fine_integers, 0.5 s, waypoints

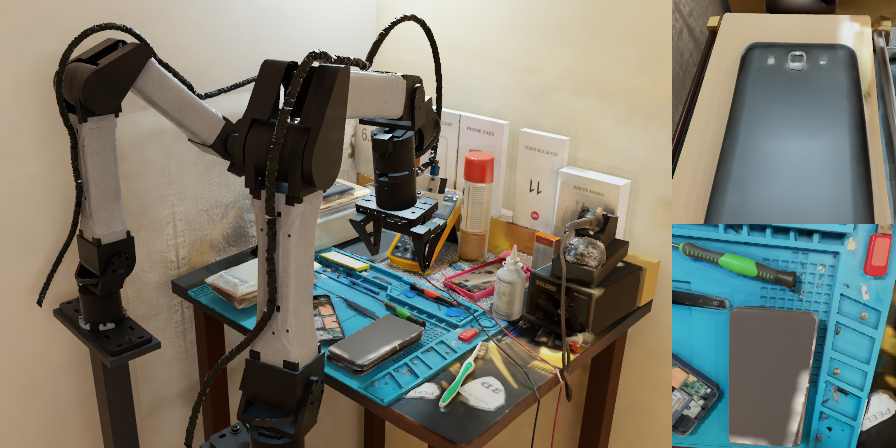R 308 -120 151, 14 3 -99, 17 -98 0, 85. L 438 265 115, 79 13 -60, 12 -99 -6, 69. Camera -397 -781 592, 61 70 -38, 75 -66 0
30802,-11950,15077,-31068,-2710,-2222,8496,43786,26544,11501,-27108,-1268,-13526,6935

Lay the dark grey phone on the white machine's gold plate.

30805,-11946,15072,-31036,-2664,-2287,8420,44215,27526,11271,-26896,-1042,-14158,5800
